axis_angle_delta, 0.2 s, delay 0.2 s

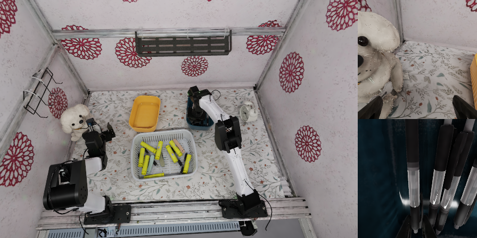R 481 -116 27, 5 13 -99, -14 -98 -13, 14. L 395 383 130, 91 27 -30, 29 -96 1, 92. Camera -113 1 951, 55 -3 -83, -4 -100 1

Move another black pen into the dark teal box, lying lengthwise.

right position: 0.2 -0.4 -0.4; rotation: -0.76 -0.12 -0.64 0.7; gripper: 2.9
left position: 0.0 0.0 0.0
